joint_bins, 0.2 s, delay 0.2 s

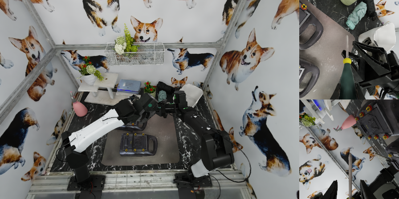R joints 11 88 61 -6 -62 95, 347 -79 234, 20 95 -25, -60 -9 -80, 32. L joints -58 107 117 -64 -18 -85, 285 -64 280, 56 -31 -77, 36 -74 57, 19. Camera -127 -58 880, 65 -1 -76, -2 -100 -1

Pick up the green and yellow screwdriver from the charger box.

128 127 128 127 128 128 77 128 128 128 128 128 128 0
